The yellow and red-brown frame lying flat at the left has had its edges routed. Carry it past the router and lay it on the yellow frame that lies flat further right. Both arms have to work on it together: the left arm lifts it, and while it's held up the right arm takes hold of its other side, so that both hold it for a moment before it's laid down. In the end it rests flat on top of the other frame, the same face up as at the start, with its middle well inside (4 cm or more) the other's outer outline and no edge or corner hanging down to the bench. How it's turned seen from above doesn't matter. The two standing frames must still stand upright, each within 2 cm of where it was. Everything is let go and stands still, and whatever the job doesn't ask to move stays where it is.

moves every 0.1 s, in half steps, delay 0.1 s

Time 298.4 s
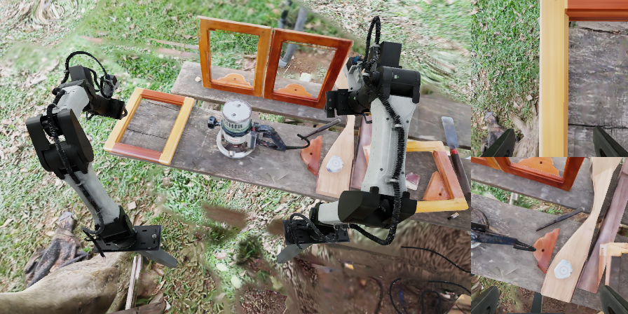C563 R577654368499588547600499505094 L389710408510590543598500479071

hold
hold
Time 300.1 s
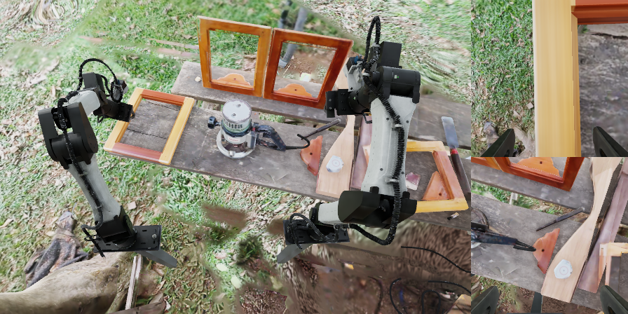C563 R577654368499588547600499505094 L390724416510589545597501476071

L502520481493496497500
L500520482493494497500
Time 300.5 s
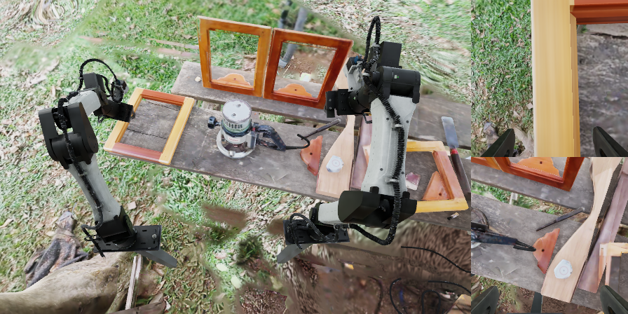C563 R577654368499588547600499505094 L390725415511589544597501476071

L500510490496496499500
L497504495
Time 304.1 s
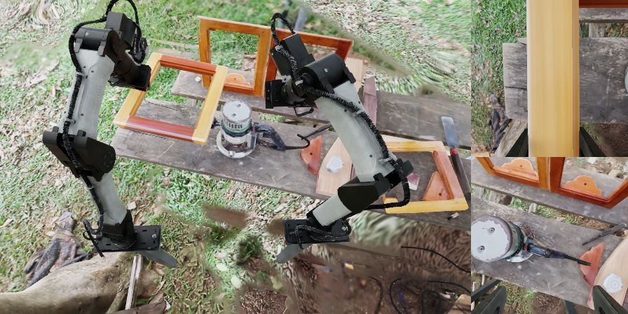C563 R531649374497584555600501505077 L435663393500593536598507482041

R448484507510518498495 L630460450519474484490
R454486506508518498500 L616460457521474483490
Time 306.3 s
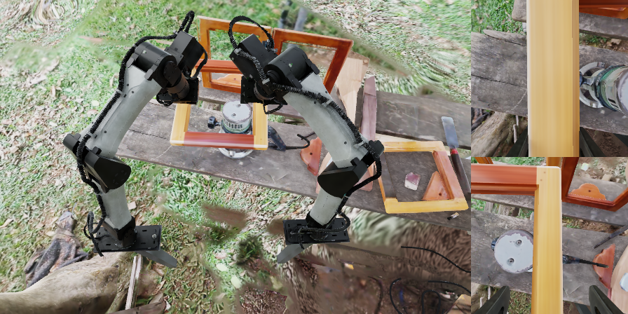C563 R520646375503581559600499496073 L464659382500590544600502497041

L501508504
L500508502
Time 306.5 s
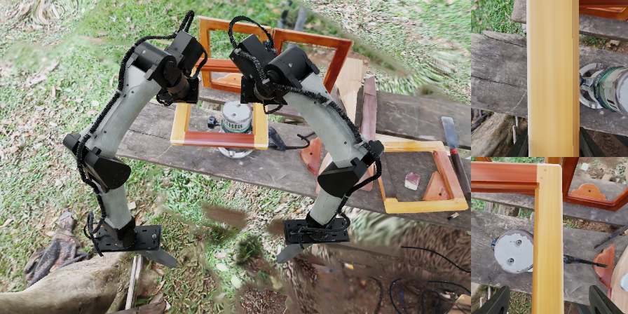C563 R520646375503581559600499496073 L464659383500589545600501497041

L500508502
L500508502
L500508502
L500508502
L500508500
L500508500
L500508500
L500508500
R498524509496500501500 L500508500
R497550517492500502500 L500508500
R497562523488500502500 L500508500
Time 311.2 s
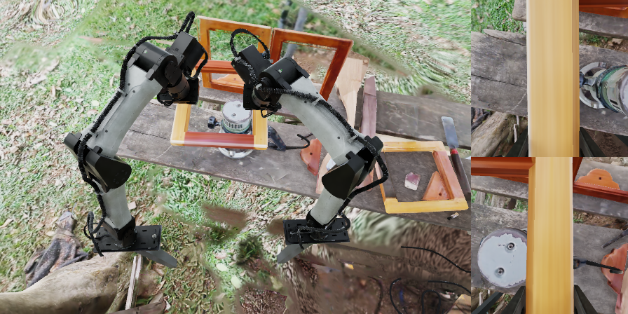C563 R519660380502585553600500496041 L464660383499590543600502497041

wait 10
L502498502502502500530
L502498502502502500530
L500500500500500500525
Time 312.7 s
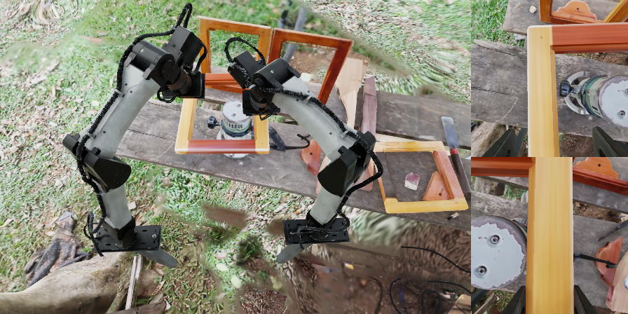C563 R521667378509589545600491498041 L467656385507587549600494496070

R493448514520504516490 L473530479487498517500
R493448514520504516490 L471504467494496518500
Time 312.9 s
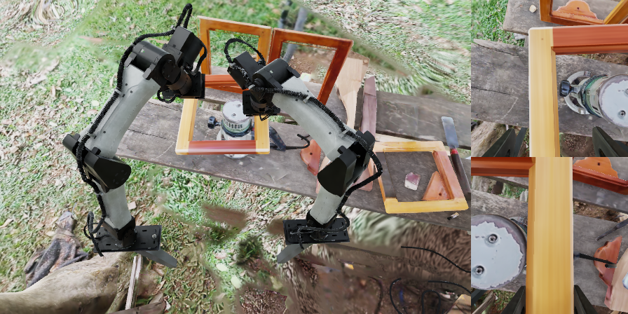C563 R521667378509589545600491498041 L467657385507587548600494496070

R492452512518504517490 L468472456501496516500
R511450502515504515490 L448436439515492511500
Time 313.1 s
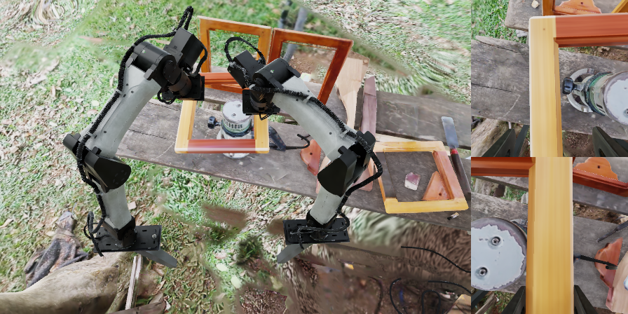C563 R520666379508588547600492498041 L466658384504588547600497496070

R531454493511502512490 L428406429526490507500
R568466482505502505490 L406414432530486506500
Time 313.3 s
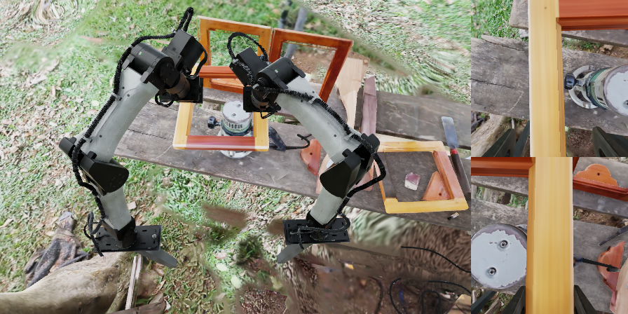C563 R521662379505586551600497497041 L465653379504586550600498496070

R597480473 L395440440526486509500
R623502455493502497490 L413480465519488512500
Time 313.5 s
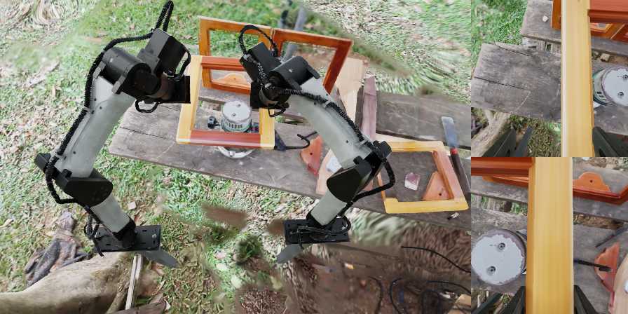C563 R529655378504583556600501493041 L455642370503580559600496499070

R635518443489502496490 L435500491515490511500
R635528434487506497490 L464506514510494510500
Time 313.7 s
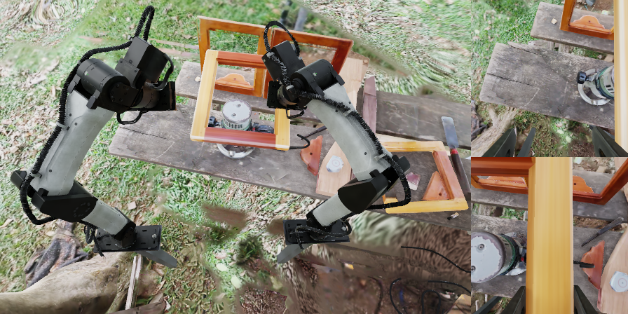C563 R539653375506582557599501489041 L450642367502579561600497501070

R631534433485508497490 L482502522508496509500
R625542433483512497490 L495498524508498507500
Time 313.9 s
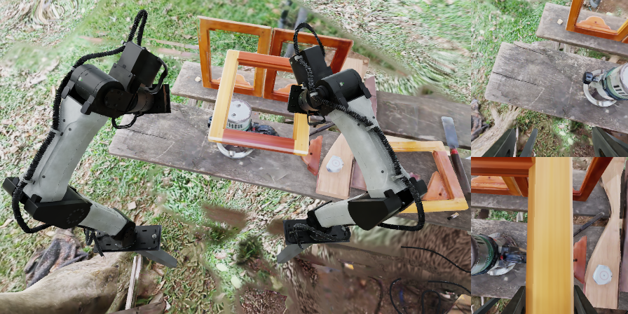C563 R552652370510581558598501483041 L447642366500578562600498502070

R622554431482512500490 L496500521506498507500
R618566432480514500490 L496502519506498507500
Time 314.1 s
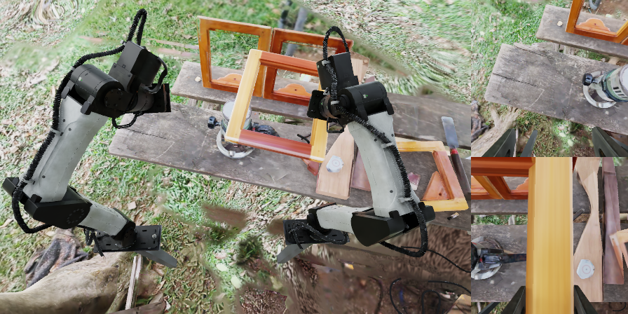C563 R566652365516580558596500474041 L447642367500578563600498502070

R615572435478514505490 L494502520504498507500
R608574442481512508490 L496504517503500505500
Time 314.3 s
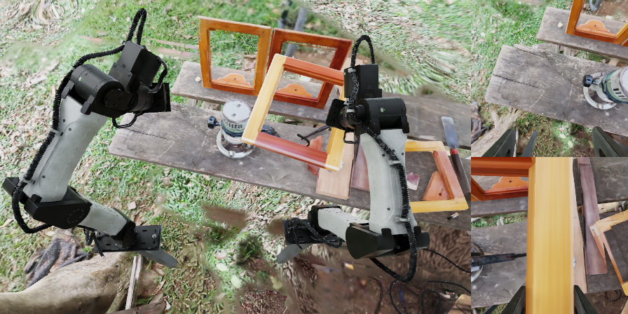C563 R579654357523580555593498463041 L447642367499577564600499503070

R606576451484510512490 L497504513
R604578461490508512490 L502506508
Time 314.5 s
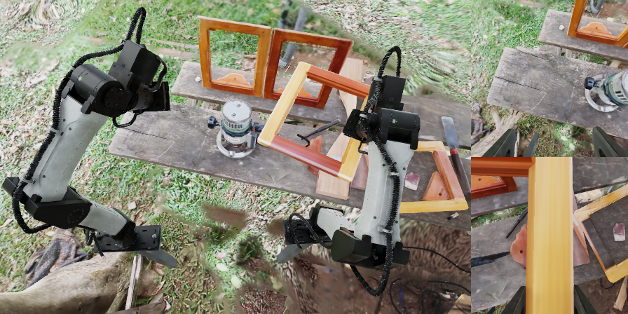C563 R594659348533582546585496448041 L446642368498576565600500503070

R604576472495506513490 L503504503
R606574481499508515490 L502504502
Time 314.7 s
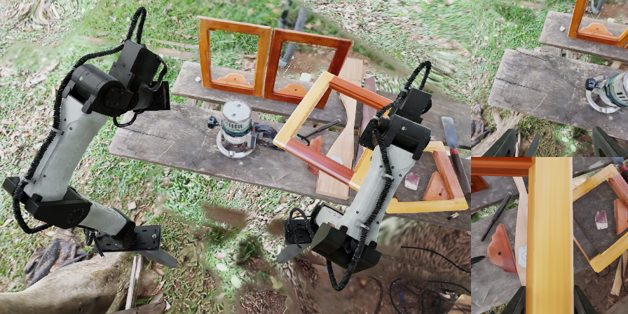C563 R605663341538584540578494438041 L446642369498576565600500503070

R611572485503508514490 L502506502
R619578491506512517490 L502504502
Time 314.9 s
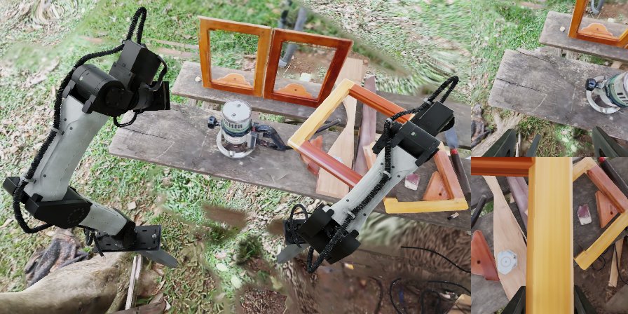C563 R615665335543583535571493430041 L447642369498576565600501503070

R627588491506518519490
R629594493508522519490
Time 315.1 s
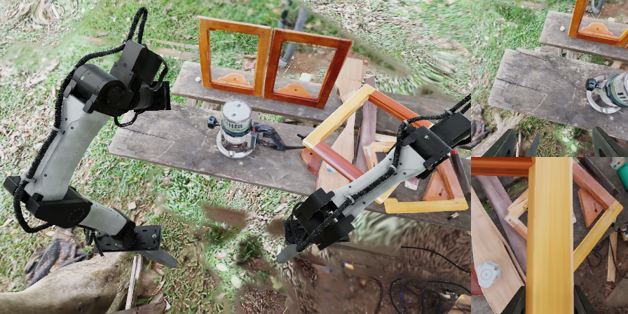C563 R627669331546583530563492423041 L447642369498576565600501503070

R631596493510528516490
R623596494512530516490
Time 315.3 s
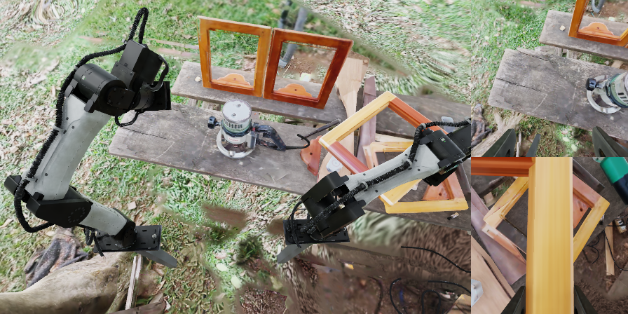C563 R638673328549584525555492417041 L447642369498576565600501503070

R618596495512532516490
R598592498511532514490
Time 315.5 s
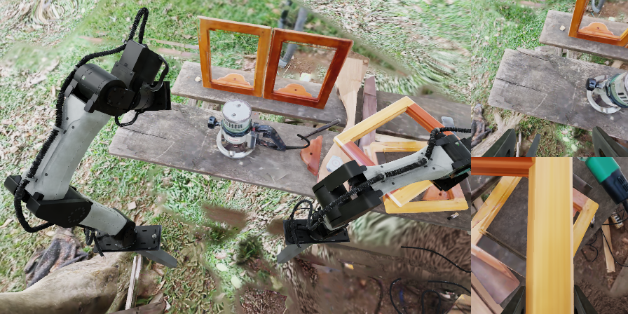C563 R648678326551584521547493412041 L447642369498576565600501503070

R582584499511528514490
R556570504511522512490
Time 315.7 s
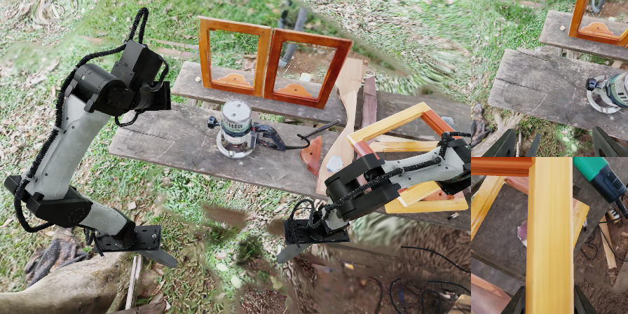C563 R654681325552584517540494409041 L447642369498576565600501503070

R540560508511516514490
R521550512509508514490
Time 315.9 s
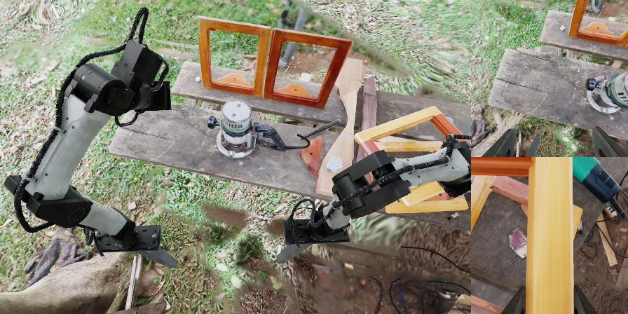C563 R659684324554583514533494406041 L447642369498576565600501503070

R509546514509502514490
R503538516509498512490
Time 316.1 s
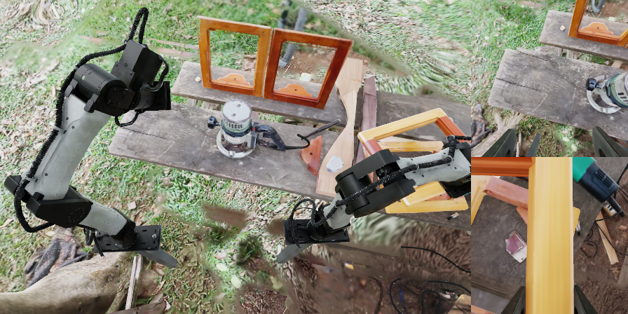C563 R660685323553584512531494405041 L447642369498576565600501503070

R501536516509496512490
R501538516509496512490
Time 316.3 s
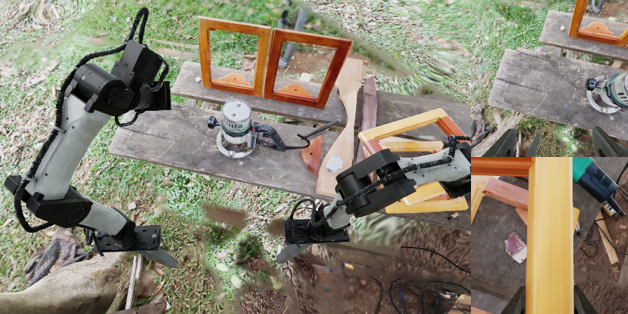C563 R660685323554583513531495405041 L447642369498576565600501503070

R499538516509496514490
R499536516509496512490
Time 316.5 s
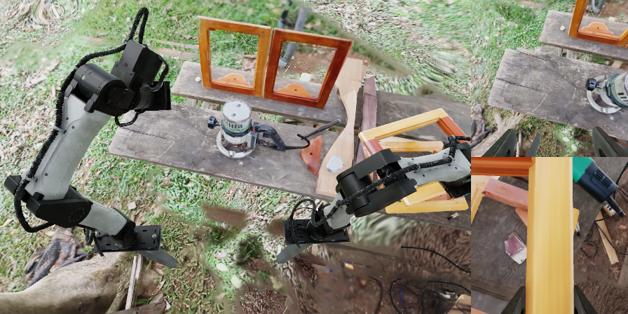C563 R661686323553584513530495405041 L447642369498576565600501503070

R495528515508496510490
R493516514508496507490
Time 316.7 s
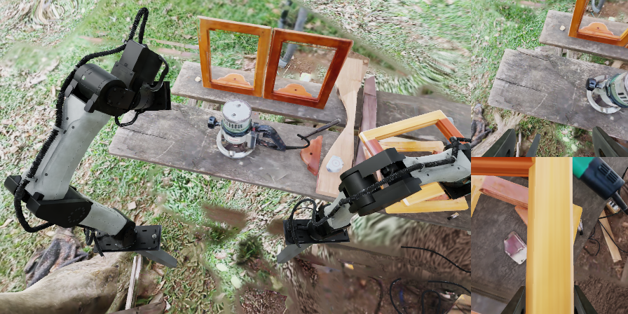C563 R661688324551585513530497405041 L447642369498576565600501503070

R492508510505496505490
R493508506
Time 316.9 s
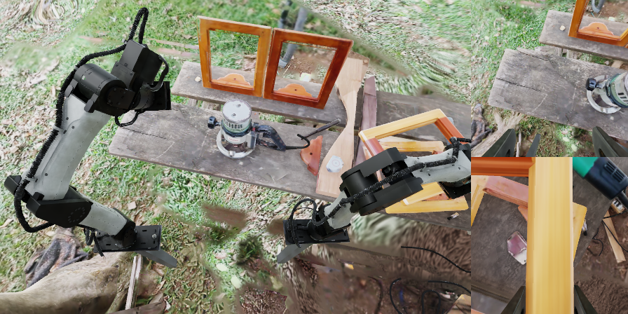C563 R661689325550585516531499405041 L447642369498576565600501503070

R494510501
R493508497
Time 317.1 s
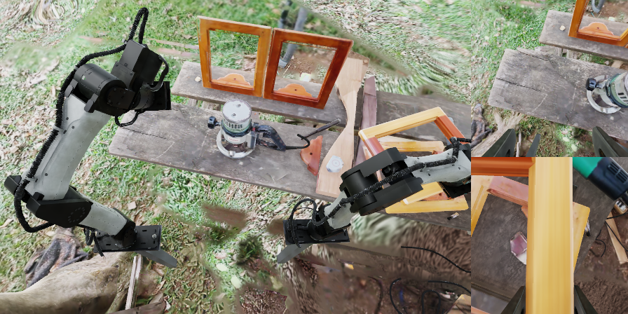C563 R661689326550585517532500405041 L447642369498576565600501503070

R495508497
R495508497
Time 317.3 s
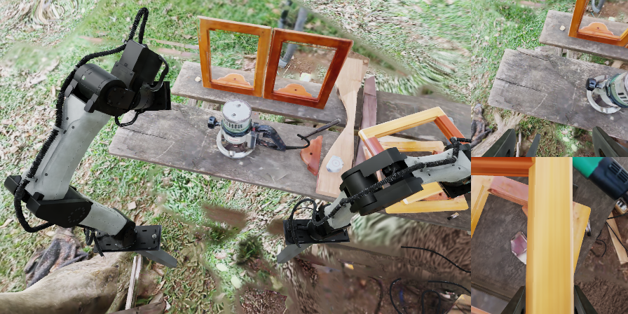C563 R661689326550585517532500405041 L447642369498576565600501503070

R495508497
R495506497
R495504497
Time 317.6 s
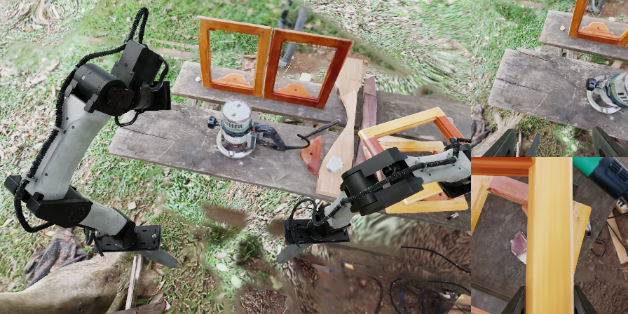C563 R661689326549585517532500405041 L447642369498576565600501503070

R495502497
R495502497
R495504497
R495502497
R496502499
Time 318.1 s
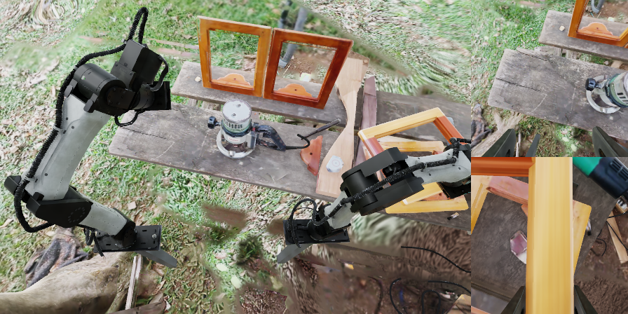C563 R661690325549586517532501405041 L447642369498576565600501503070

hold
hold
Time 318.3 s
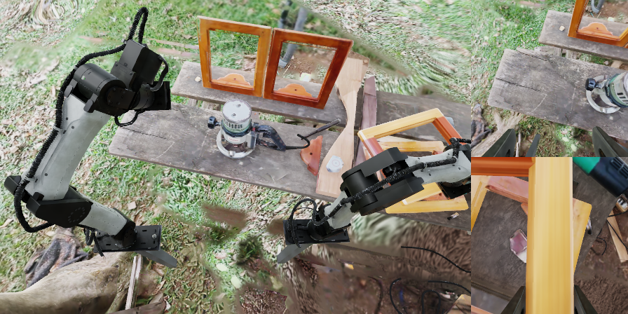C563 R660690325548586517532501405041 L447642369498576565600501502070

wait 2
R498516490500508498490
R496534482500516498490
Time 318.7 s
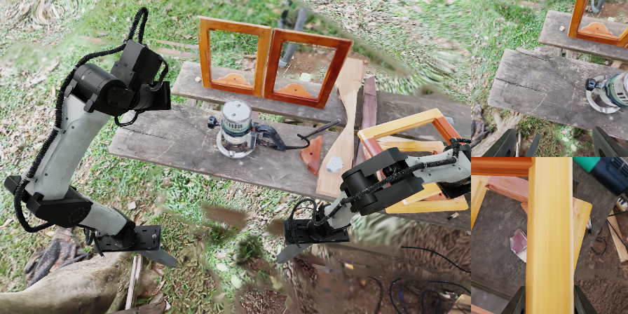C563 R660691325548586517532501405041 L447642369498576565600501502070

R495558475500530498490
R502558469500540492490
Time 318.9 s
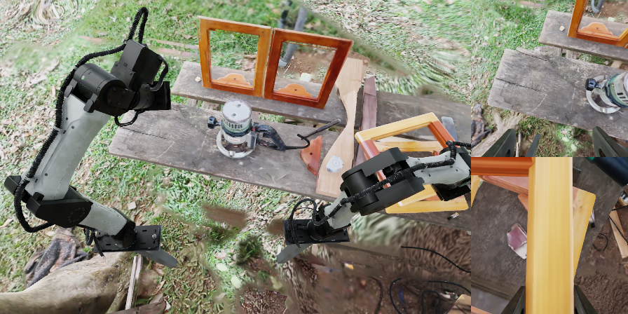C563 R658696324545588515530501405041 L447642369498576565600501502070

R515536474501540484490
R527522482502538479490
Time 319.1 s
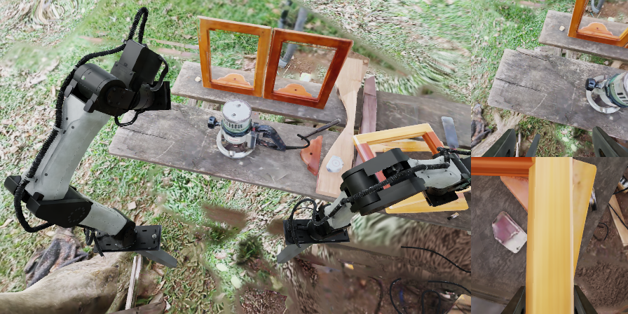C563 R655704321542590509522500402041 L447642369498576565600501502070

R535510491503536477490
R535508499503532477490
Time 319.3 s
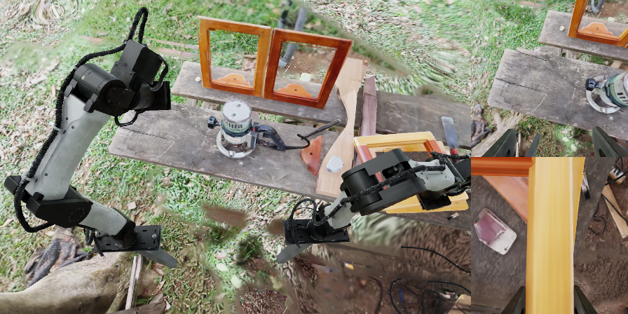C563 R654708319544590504512499401041 L447642369498576565600501502070

R531504502504524481490
R527508502503516483490
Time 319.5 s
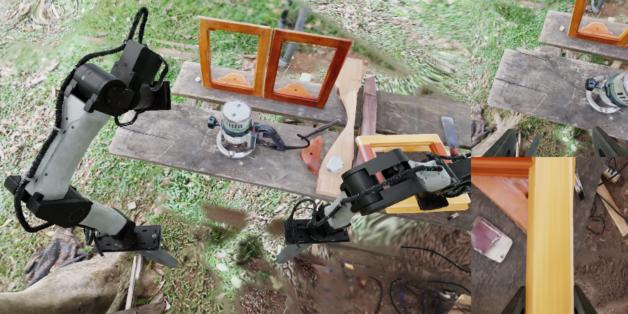C563 R655709319546589503508499400041 L447642369498576565600501502070

R527508500501512485490
R525510501499508486490
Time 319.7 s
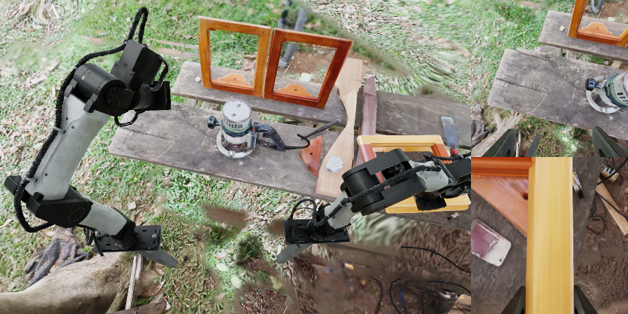C563 R655711319547588502504500400041 L447642369498576565600501502070

R525508501499506488490
R525506503499506488490
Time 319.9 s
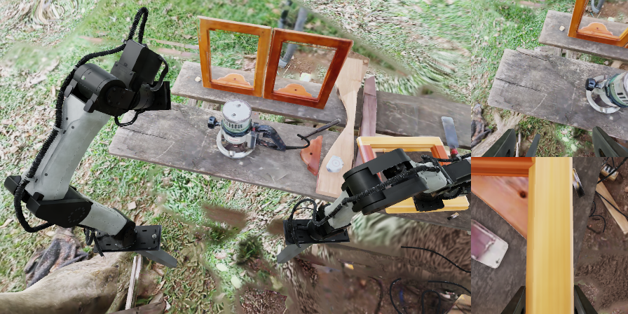C563 R655713319548588502504500400041 L447642369498576565600501502070

R523508503499506488490
R519512502500506490490
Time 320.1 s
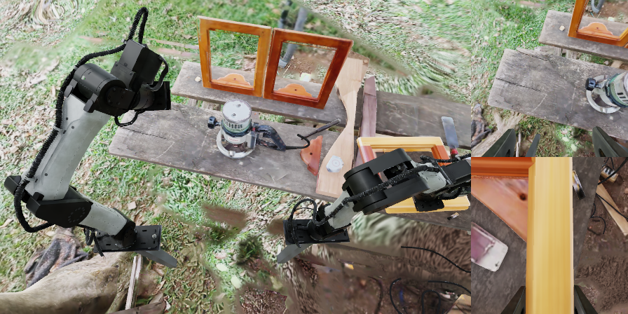C563 R656713319549587502504500400041 L447642369498576565600501502070

R515510501500506492490
R513508501499504494490
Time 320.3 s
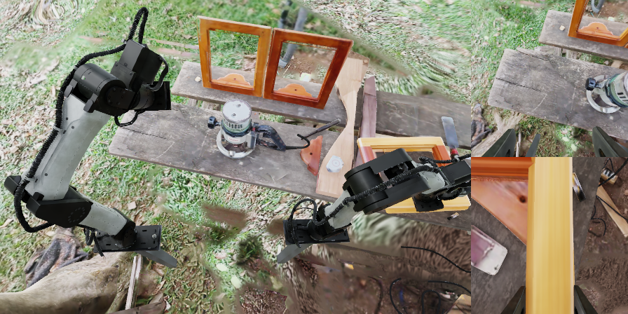C563 R657714319550587502504500400041 L447642369498576565600501502070

R513506501499504494490
R510504500499504494490
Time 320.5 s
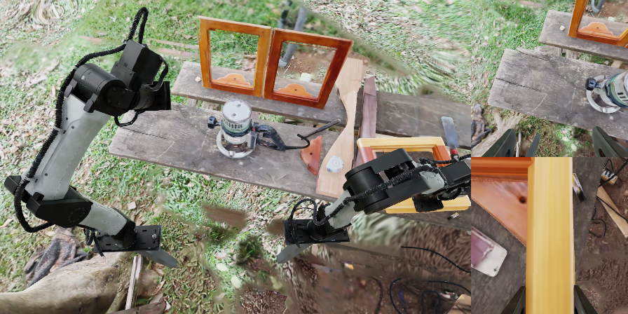C563 R657714319550587502504500400041 L447642369498576565600501502070

R510502500499504494490
R510500500499504494490
